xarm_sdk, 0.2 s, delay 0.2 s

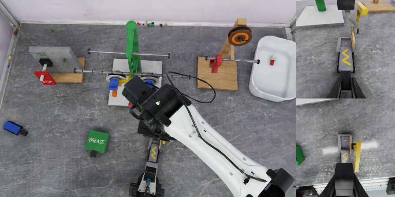R 274 -21 148, -2 0 -100, -16 -99 0, 22. L 175 -4 39, 87 -15 -48, -17 -99 0, 16. Camera 142 2 817, 33 1 -94, 3 -100 0
right.set_servo_cartesian([274.1, -20.7, 147.9, 179.9, 1.3, -9.3])
right.set_gripper_position(202)
left.set_servo_cartesian([175.4, -4.1, 39.5, 179.6, -61.5, -9.2])
left.set_gripper_position(145)

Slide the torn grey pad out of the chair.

right.set_servo_cartesian([279.6, -27.7, 119.3, 176.0, 2.3, -10.2])
right.set_gripper_position(99)
left.set_servo_cartesian([139.2, 3.4, 49.7, 179.9, -61.9, -10.0])
left.set_gripper_position(101)
